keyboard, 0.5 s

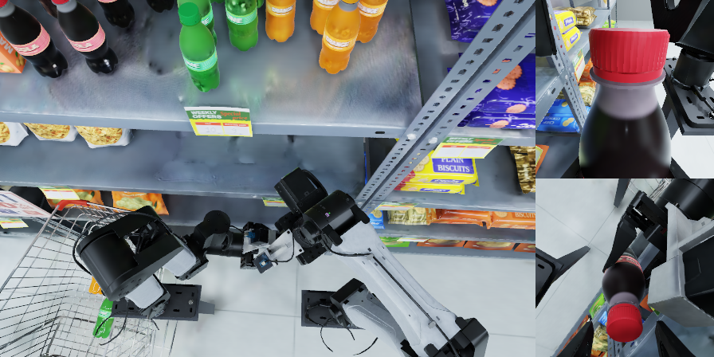R 54 756 157, -22 98 2, -55 -14 82, 54. L 29 847 158, 96 28 -4, -4 -1 -100, 53. Camera 910, 0 93 37, 100 0 0

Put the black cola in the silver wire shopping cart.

R> d1 w1 L> x13
